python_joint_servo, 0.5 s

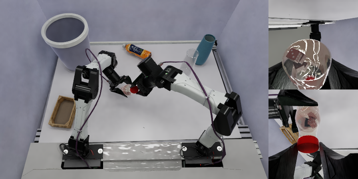R joints 48 94 85 -47 3 87, 264 32 204, 40 38 -83, -52 -66 -55, 40. L joints -17 135 107 -89 47 -51, 296 66 111, -51 -61 -61, 74 -67 6, 60. Camera -171 49 956, 50 -1 -87, -2 -100 0
right.servo_j([0.846, 1.633, 1.491, -0.826, 0.046, 1.525])
right.gripper.move(0.040)
left.servo_j([-0.300, 2.363, 1.859, -1.545, 0.820, -0.888])
left.gripper.move(0.060)

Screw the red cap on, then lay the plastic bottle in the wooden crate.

right.servo_j([0.847, 1.632, 1.498, -0.835, 0.042, 1.520])
right.gripper.move(0.060)
left.servo_j([-0.299, 2.365, 1.861, -1.540, 0.809, -0.884])
left.gripper.move(0.056)
